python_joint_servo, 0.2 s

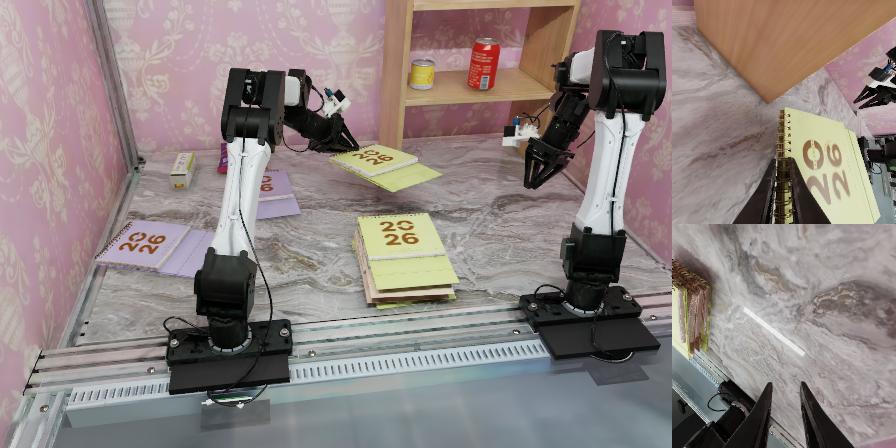R joints -16 107 81 -78 -19 -49, 293 -338 107, -10 37 -92, 48 -79 -37, 29. L joints -17 137 117 -41 51 8, 491 25 119, 8 -82 -57, -66 -47 59, 15. Camera -635 224 657, 83 -12 -55, -14 -99 0
right.servo_j([-0.278, 1.860, 1.417, -1.356, -0.333, -0.858])
right.gripper.move(0.029)
left.servo_j([-0.290, 2.397, 2.038, -0.714, 0.883, 0.131])
left.gripper.move(0.015)

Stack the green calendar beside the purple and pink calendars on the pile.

left.servo_j([-0.329, 2.326, 1.950, -0.727, 0.963, 0.253])
left.gripper.move(0.000)
